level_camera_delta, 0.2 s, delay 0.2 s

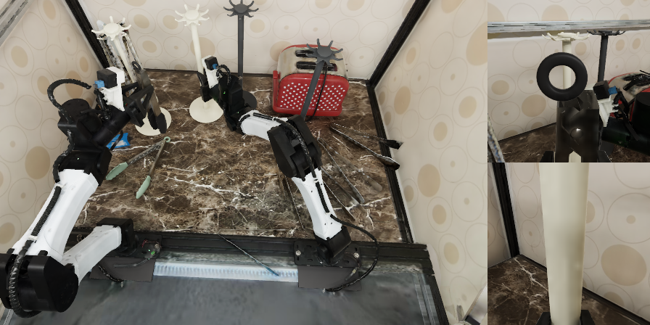R -129 668 709, -59 1 81, 81 0 59, 19. L -247 521 499, 50 -2 87, 87 0 -50, 27. Camera 862, 2 88 48, 100 -2 0

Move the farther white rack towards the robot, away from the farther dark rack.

R501469499505500504481 L500500500500500500473
